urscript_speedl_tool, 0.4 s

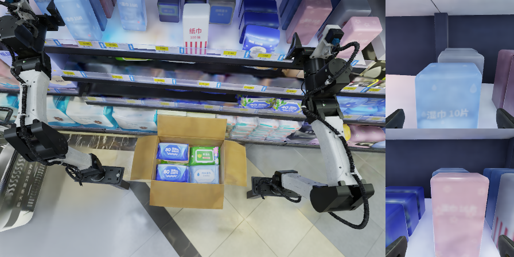R 382 482 524, 4 -15 99, 100 0 -5, 93. L -495 468 654, -1 -18 98, 100 -1 1, 93. Camera 966, 1 92 39, 100 -2 0

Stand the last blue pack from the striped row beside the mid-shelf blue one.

speedl(in_tool([0.000, 0.002, 0.002, 0.00, 0.01, 0.00]), a=5) # right
rq_move(0) # right
speedl(in_tool([0.000, 0.000, 0.000, 0.00, 0.00, 0.00]), a=5) # left
rq_move(0) # left
